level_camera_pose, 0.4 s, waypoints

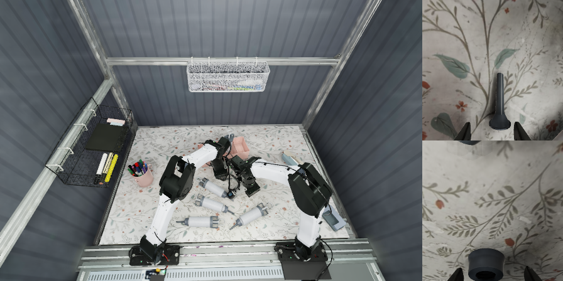R 187 876 409, 15 98 8, -50 0 87, 56. L 63 872 484, 27 96 -7, 15 -12 -98, 38. Camera 900, 0 77 64, 100 0 0
R547719352515598508450500587056 L516718371527596493515488402038

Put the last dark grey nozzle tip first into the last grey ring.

R547721351515599507450501587052 L516720369527596491514486402035
